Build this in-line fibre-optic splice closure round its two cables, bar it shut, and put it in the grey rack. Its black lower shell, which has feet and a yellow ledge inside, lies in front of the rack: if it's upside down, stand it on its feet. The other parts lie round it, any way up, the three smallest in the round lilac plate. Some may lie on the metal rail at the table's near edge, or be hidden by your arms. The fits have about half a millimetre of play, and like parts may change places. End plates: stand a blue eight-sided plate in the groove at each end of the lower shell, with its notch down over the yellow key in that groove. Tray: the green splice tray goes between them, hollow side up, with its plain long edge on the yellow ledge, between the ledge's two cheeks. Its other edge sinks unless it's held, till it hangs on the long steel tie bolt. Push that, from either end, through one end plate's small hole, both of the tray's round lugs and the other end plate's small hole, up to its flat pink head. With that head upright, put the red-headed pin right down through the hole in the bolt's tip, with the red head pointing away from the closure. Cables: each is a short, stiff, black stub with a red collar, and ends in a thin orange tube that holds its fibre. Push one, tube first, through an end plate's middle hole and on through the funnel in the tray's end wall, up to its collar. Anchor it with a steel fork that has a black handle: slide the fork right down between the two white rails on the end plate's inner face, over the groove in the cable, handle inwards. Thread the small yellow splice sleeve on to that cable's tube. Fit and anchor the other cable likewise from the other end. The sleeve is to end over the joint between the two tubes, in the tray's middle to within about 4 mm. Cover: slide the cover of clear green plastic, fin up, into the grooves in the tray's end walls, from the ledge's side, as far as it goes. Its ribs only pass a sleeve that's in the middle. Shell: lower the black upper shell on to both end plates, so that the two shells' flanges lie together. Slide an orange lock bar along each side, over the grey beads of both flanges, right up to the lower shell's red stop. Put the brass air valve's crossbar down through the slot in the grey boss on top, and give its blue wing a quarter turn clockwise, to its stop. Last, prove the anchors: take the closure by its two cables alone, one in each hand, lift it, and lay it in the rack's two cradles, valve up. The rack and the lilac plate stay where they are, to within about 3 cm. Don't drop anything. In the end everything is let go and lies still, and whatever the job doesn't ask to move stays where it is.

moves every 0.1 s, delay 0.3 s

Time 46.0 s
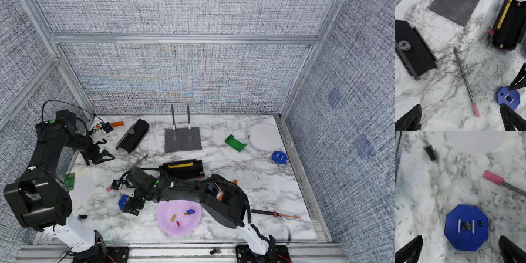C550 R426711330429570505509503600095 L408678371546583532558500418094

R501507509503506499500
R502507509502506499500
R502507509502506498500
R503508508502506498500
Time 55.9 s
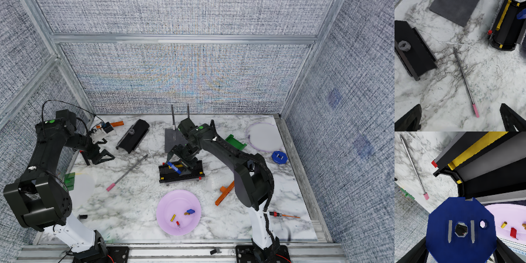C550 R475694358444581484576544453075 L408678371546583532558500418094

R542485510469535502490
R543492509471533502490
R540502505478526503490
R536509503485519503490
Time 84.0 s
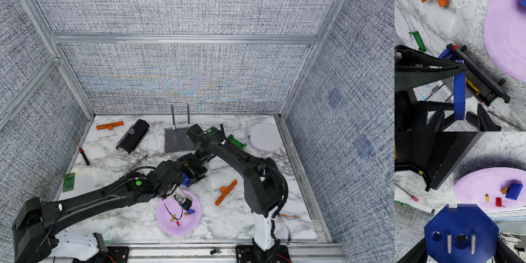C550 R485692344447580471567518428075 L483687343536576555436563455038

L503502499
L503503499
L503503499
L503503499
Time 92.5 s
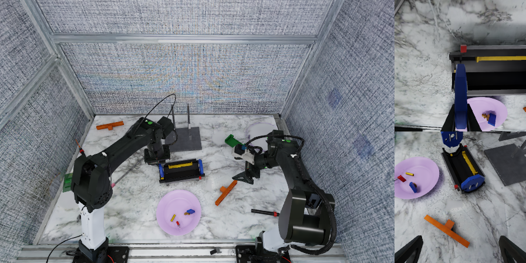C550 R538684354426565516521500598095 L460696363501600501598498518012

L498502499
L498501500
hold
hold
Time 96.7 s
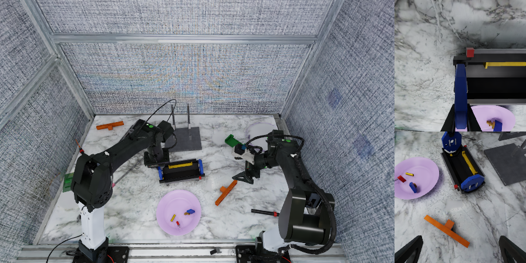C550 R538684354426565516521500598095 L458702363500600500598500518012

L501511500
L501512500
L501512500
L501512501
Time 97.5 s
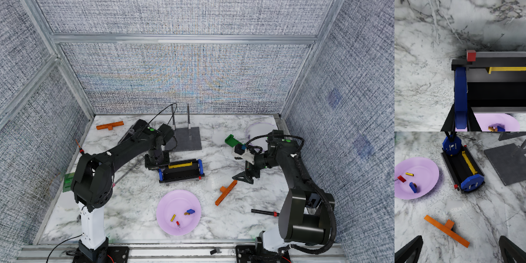C550 R538684354426565516521500598095 L458707363500600500598500518012

L500505500
L500504500
L501503500
L501503500
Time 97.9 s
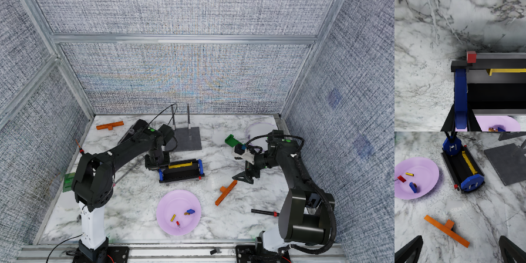C550 R538684354426565516521500598095 L459708363500600499598500518012

L500503500
L500503500
L500503500
L500503500
L500503500
L501502500
L500502500
L500502500
L501502500
L500501500500500500514
L500500500500500500513
L500500500500500500508
hold
L500489499
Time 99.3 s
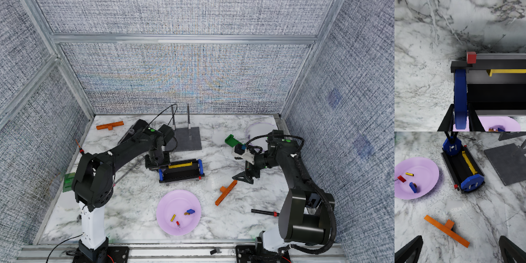C550 R538684354426565516521500598095 L459708363500600499598500518021

L500478499
L490463497500505499500
L481452496501511498500
L458460488502524496500
L442465483504536493500
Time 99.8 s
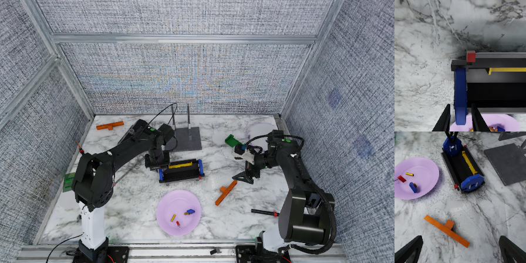C550 R538684354426565516521500598095 L459706363500600500598500518024

L431477478508545491500
L431489481512550490500
L436501485515551492500
L439507490519551493500
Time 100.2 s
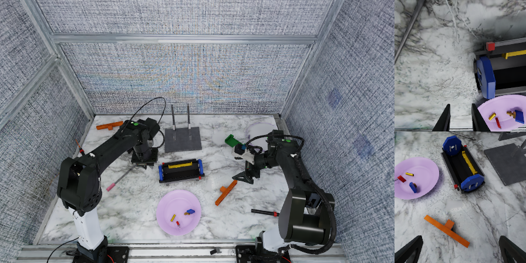C550 R538684354426565516521500598095 L444698361502600499600498499024

L445512494520544495500
L448514497521537497500
L459516502519525498500
L465517504516515499500
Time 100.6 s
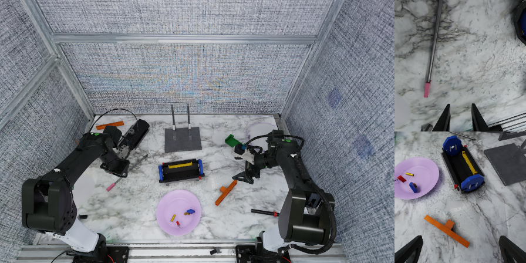C550 R538684354426565516521500598095 L418701352510599504592493461024

L480516509513508499500
L489515511511505499500
L498512512510504498500
L502510511508503498500
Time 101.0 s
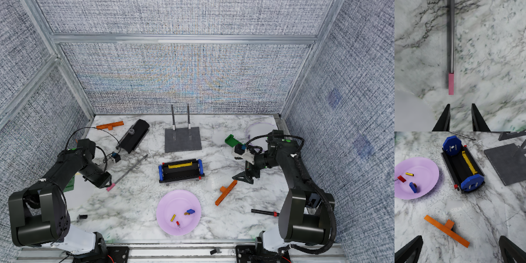C550 R538684354426565516521500598095 L401710347512599510583496444024

L504505510506502497500
L504500510505501497500
L505497508505501497500
L505497506504501497500
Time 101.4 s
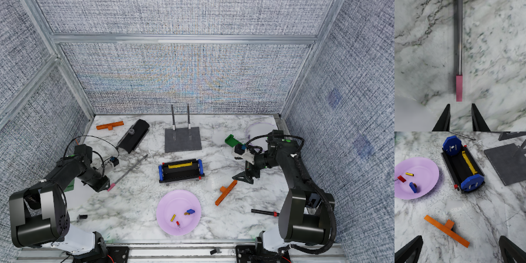C550 R538684354426565516521500598095 L399716348511598515581499442024

L505497505503501497500
L505496504503501497500
L505496504503501497500
L506496504503501496500
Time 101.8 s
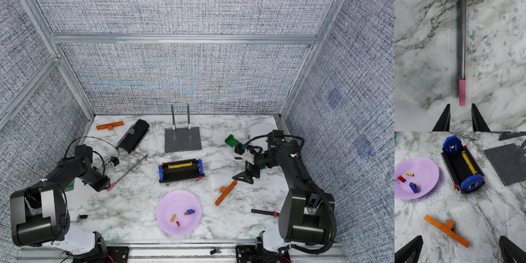C550 R538684354426565516521500598095 L399716349511598516581501442024

L506496504503501496500
L505496504503501497500
L505496504503500497500
L505496504503500497500
L505496504503500497500
L505496504503500497500
L505502504503500497500
L505507503502501497500
L504512502
L503514503
L502515504
L501514505
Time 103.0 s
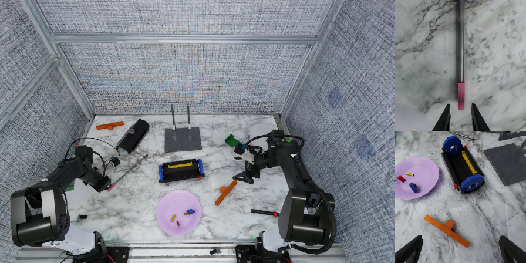C550 R538684354426565516521500598095 L399717349512598518581500441024

L501511505
L501508505
L501504504
L501502504
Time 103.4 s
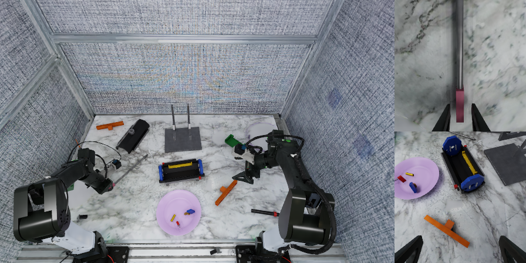C550 R538684354426565516521500598095 L400723349513598517581499441024

L502501503
L502501502
L502501501
L502501500
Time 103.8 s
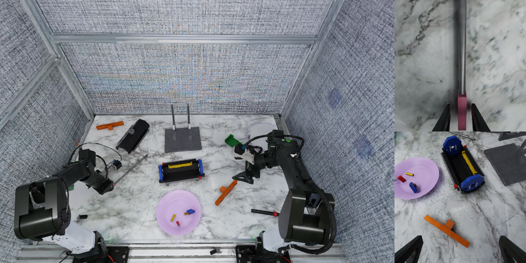C550 R538684354426565516521500598095 L400724350513598518581500441024

L502501500
L502501500
hold
hold
hold
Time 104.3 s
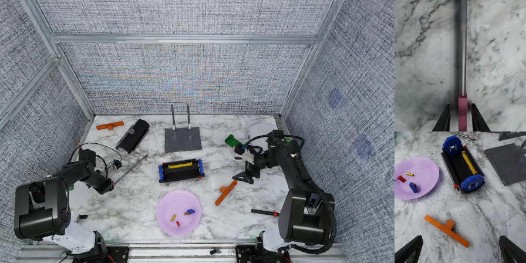C550 R538684354426565516521500598095 L400724350513597518581500441024

hold
hold
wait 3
L500500500501500500476
L500500500500500500476
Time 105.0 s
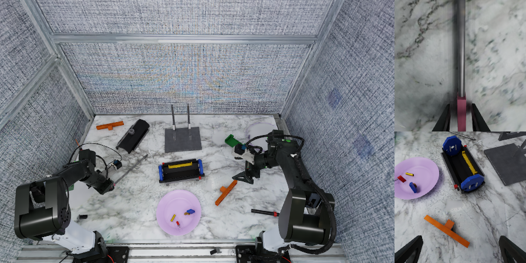C550 R538684354426565516521500598095 L400724350514597518581500441024

L500499500500500500491
L500499500500500500492
L500499500500500500492
L500499500500500500492
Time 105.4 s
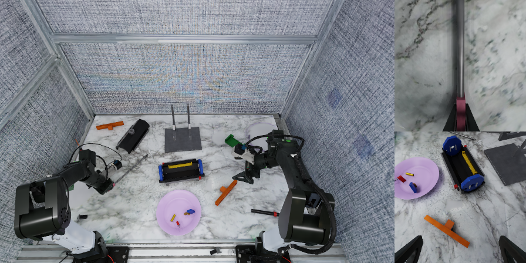C550 R538684354426565516521500598095 L400724350514597519580500441009

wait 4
R504504508496504498460 L500491500
R507507517491508496460 L500482500
R511511527483516492460 L499474501
R515513532477522488470 L499466502
R517515533472530485480 L498465504503500501492
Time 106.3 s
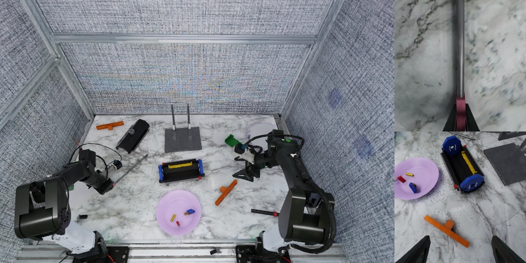C550 R538684355426566516523502597066 L400724350514597518580499441009

R516515532469535483494 L498468504503499501492
R516516529469540482500 L499475503
R518516528470543481500 L499480502
R519516527473547480500 L499484503503499501492
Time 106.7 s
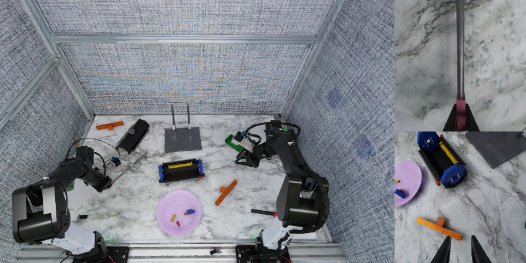C550 R542687367436575516543518589027 L400718350515597517580498440009

R520515527476549480500 L499485504504500501492
R520515526481551480500 L498486506504499502492
R521514527485552480500 L498487507504499502492
R522514528489554480500 L498488507504499502492
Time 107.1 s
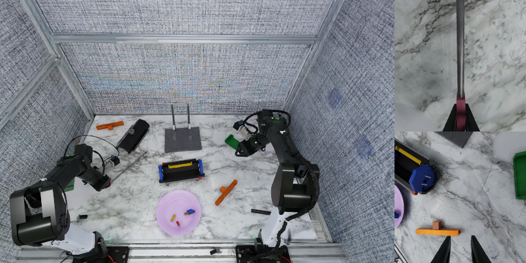C550 R546690377455588515576529559026 L401715349515598515580497440009

R522513530493555481500 L497487508505500502492
R522513531498556481500 L497487508505500502492
R523513532502556482500 L497487508505499502492
R523513534507554483500 L498488508505499502492
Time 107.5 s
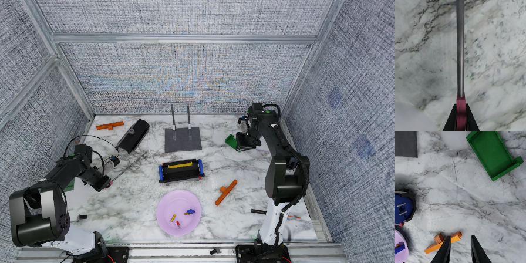C550 R549694385478596515597520513026 L401715348515598515580497440009

R523514537510552483500 L497487508505499502492
R524518539512544485500 L497487508505499502492
R523521541512537487500 L498488508505500502492
R520525533510525489500 L497488508505499502492
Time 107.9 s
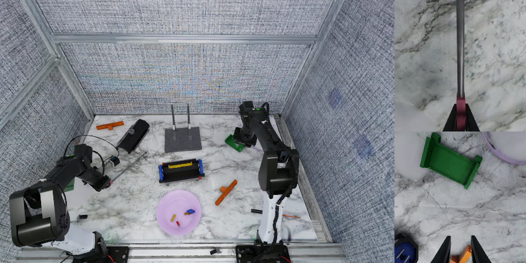C550 R553699392501599517593506464026 L401715348515598515580497440009

R516525527509516491500 L497488508505499502492
R512520518507509493500 L498488508505499502492
R510518513506506493500 L498487508505499502492
R509514509504504494500 L498487508505499502492
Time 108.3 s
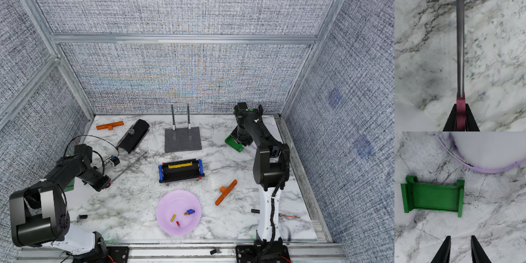C550 R557707401515597519577500436026 L401715348515598515580497440009

R509511507503503494500 L497488508505500502492
R508508505503502494500 L497488508505500502492
R508506504502502494500 L498488508505500502492
R508506503502502494500 L498488508505499502492
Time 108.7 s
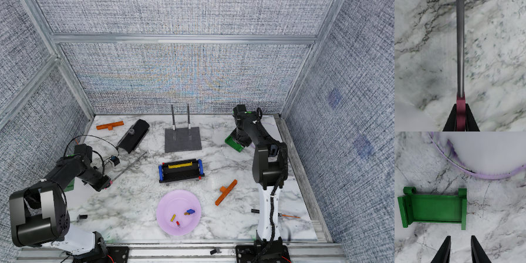C550 R558711404517596521574502433026 L401715348515598515580497440009

R509504504502502494500 L497488508504499502492
R509503504502502494500 L498488508504499502492
R509504504502502494500 L498488508505500502492
R508504504502502494500 L497488508505500502492
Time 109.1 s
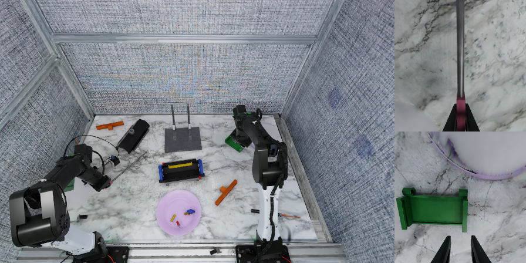C550 R557712404517596522574503433026 L401715348515598515580497440009

R508504503502502494500 L497488508505499502492
R508504504502502494500 L498488508505499502492
R509504503502502494500 L497488508505499502492
R509504503502502494500 L497488508505499502492
R508504503502502494500 L498488508505500502492
R508504503502502494500 L498488508505499502492
R508504503502502494500 L498488508505499502492
R509504503502502494500 L498488508504499502492
R509504503502502494500 L497488508505500502492
R509504503502502494500 L497488508505500502492
R508504503502502494500 L497488508505499502492
R508503503502502494500 L498488508505499502492
R507502502501502494500 L498488508505499502492
R507502503501502495500 L498488508505499502492
R506502502501502495500 L497488508505500502492
R506502502501501495500 L497488508505500502492
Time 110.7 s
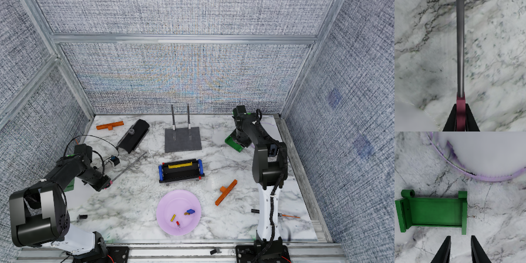C550 R558712404518596522574502432026 L401715348515598515580497440009

R505502502501501496500 L497489507504499502492
R505502502501501496500 L498491507503499501492
R505502502501501496500 L498491506503500501492
R505502502501501496500 L498492506503500501492
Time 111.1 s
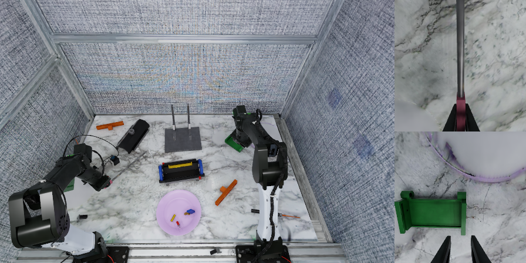C550 R558712404519596522573502432026 L401714349515597516580498440009

R505502502501501496500 L498492505503500501492
R505502502501501496500 L498493505503499501492
R504502502501501496500 L498493505
R503503501501501497500 L498493505503500501492
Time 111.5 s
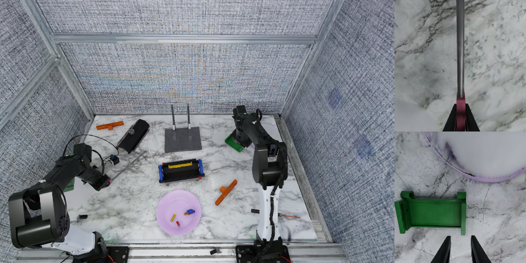C550 R558712404519596522573502432026 L400714349515597517580498440009

R502503500 L498493505
R500502500 L498493505
L499493505
L498493505
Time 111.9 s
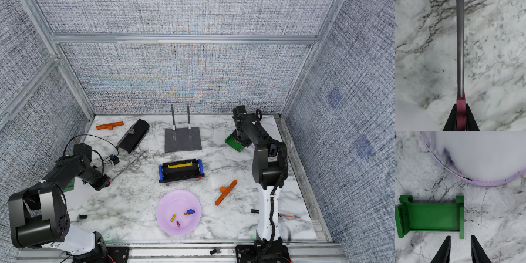C550 R560712405522595523573500431026 L400714349515597517580498440009

L498493505
L498493505
R499506500 L498493505
R498511500 L498493505
R498516498 L498493505
R498518499 L499494504
R497517500 L499497502
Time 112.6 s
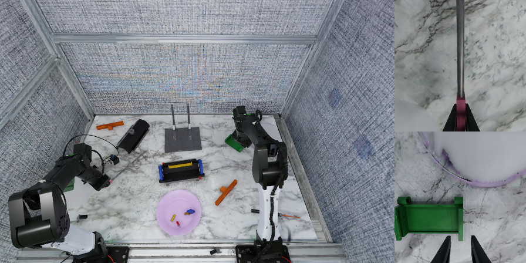C550 R560713405522595524572500431026 L400713349515597517580498440009

R497516502
R498513502
R498511502
R499507502
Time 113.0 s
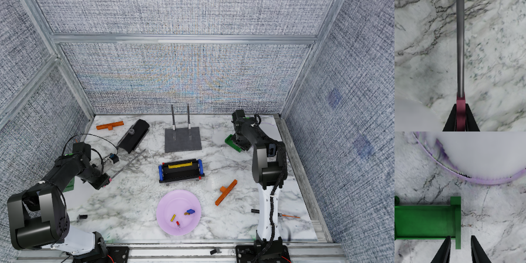C550 R560718404523595523572499431026 L400712350514597519580500440009

R498505501
R498503500
R499503499
R499503499
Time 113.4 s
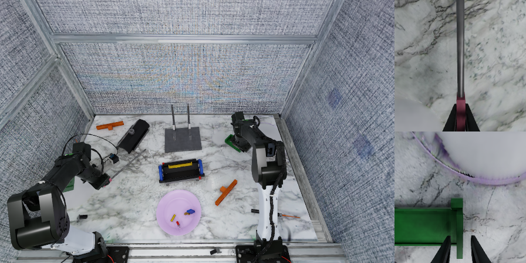C550 R560721404523595524572500431026 L400712350514597519580500440009

R499503499
R499502499
R499502499
R499502499
R499502499
R499502499
R499502499
R499502499
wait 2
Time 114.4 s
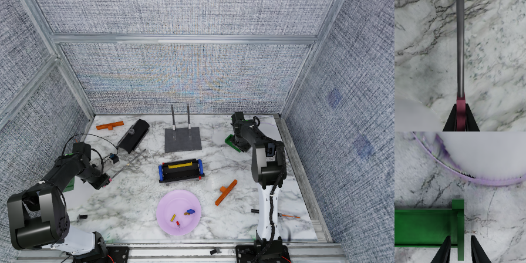C550 R560721404523594524572500431026 L400712350514597519580500440009

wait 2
R500500499499499500474
R500500499499499500474
R500501499499499500491
R500500499499499500495
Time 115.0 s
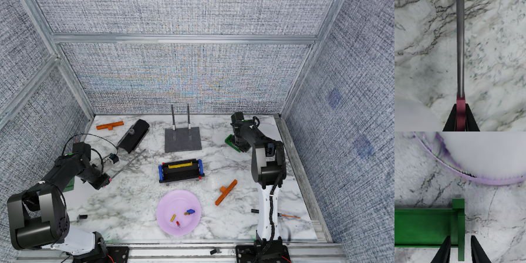C550 R560722404522595524573500431018 L400712350514597519580500440009

R500500499499500500495
R500500499499499500495
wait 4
R500489499
R500478499
R506464485499508501495
R512454471500517502495
R521453448501531502495
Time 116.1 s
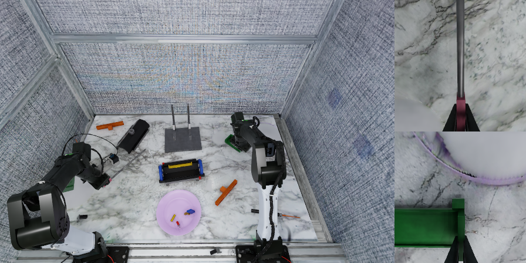C550 R560721404523595523573499431007 L400712350514597519580500440009

R529451431503542502495
R535460422504548500495
R538473422505551499495
R535490430504546498495
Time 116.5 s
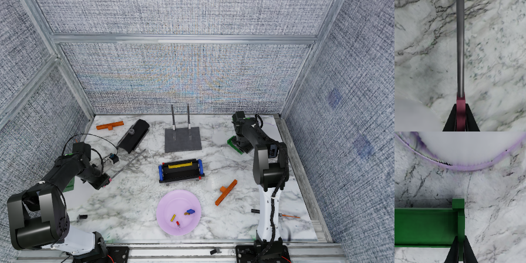C550 R561715395524596515562497422007 L400712350514597519580500440009

R530500437504540497495
R523507454505528497495
R518510468507519498495
R512509487509512498495
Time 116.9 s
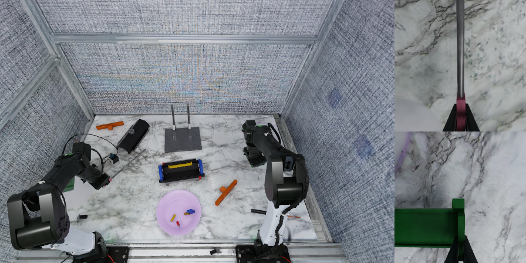C550 R570710373529596504527496404007 L400712350514597519580500440009

R509507500509507498495
R506502507509505498495
R506500508508504498495
R506497505506503498495
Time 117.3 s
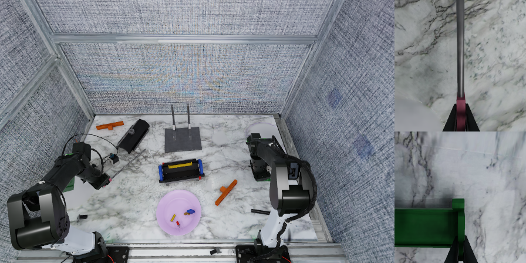C550 R575717357531595495505493400007 L400712350514597519580500440009

R506495502504503499495
R506494501503503499495
R505494500503503499495
R505494500502503499495
